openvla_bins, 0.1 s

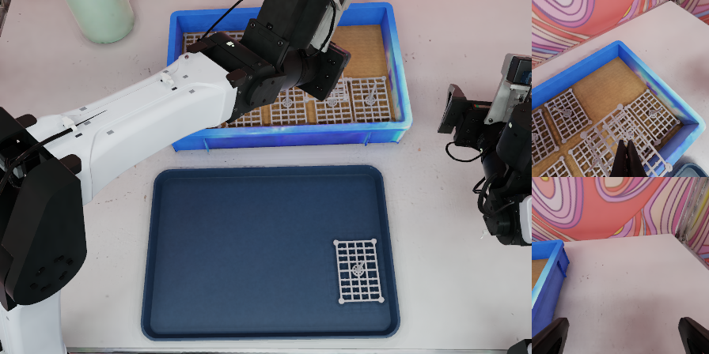R 337 -127 729, 13 -74 66, 99 12 -6, 96. L 86 -175 690, 48 -29 82, 79 54 -27, 3. Camera 725, -3 -41 -91

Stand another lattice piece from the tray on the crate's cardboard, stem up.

128 128 128 128 128 128 255 130 117 133 129 129 129 0
